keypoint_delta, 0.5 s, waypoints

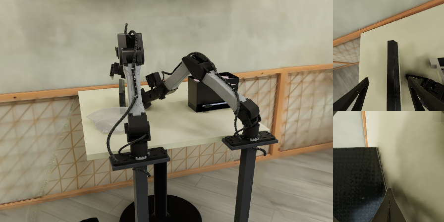R -183 601 1589, -82 47 34, 44 88 -16, 0. L -234 465 1588, -28 73 63, 96 25 14, 79. Camera 613, 0 37 93, 100 0 0

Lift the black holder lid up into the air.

R516490499503503501503502501 L477523495557481505541532506
